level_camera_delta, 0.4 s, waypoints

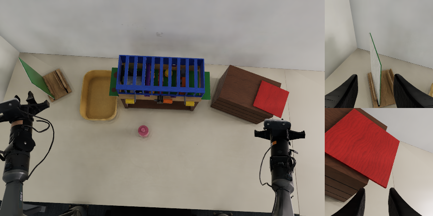R 485 819 182, 36 55 76, 89 -45 -10, 26. L -462 736 249, -31 41 86, 94 1 34, 39. Camera 1002, 3 96 28, 100 -3 0

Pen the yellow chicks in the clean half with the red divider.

R512514493501482480501 L541499437486520495501
